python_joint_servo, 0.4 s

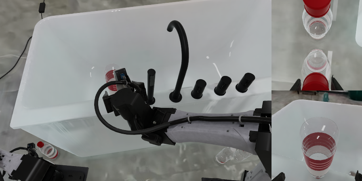R joints 68 100 62 12 38 16, 277 100 754, 83 43 -35, 46 -89 0, 91. L joints 76 182 68 39 21 55, 127 587 210, 40 15 -90, 33 -95 -2, 38. Camera -84 -4 1285, 56 8 -83, 9 -100 -4
right.servo_j([1.181, 1.749, 1.077, 0.210, 0.656, 0.287])
right.gripper.move(0.091)
left.servo_j([1.333, 3.183, 1.183, 0.684, 0.372, 0.953])
left.gripper.move(0.038)

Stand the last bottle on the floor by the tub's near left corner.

right.servo_j([1.109, 1.886, 1.202, 0.247, 0.582, 0.245])
right.gripper.move(0.092)
left.servo_j([1.331, 3.180, 1.191, 0.643, 0.363, 0.949])
left.gripper.move(0.028)
